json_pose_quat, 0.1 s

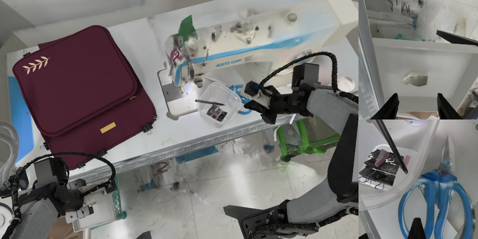R 350 -292 22, 40 55 -73, 81 -59 1, 0. L 219 273 -16, 0 1 -100, -100 -9 0, 54. Camera 143 -10 751, 30 -7 -95, -29 -96 -1
{"right": {"position": [0.350, -0.292, 0.022], "rotation": [0.165, -0.828, -0.424, -0.329], "gripper": 0.000}, "left": {"position": [0.219, 0.273, -0.016], "rotation": [0.003, -0.738, 0.675, 0.004], "gripper": 0.054}}

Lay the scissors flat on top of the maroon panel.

{"right": {"position": [0.353, -0.302, 0.025], "rotation": [0.129, -0.824, -0.442, -0.330]}, "left": {"position": [0.208, 0.272, 0.016]}}
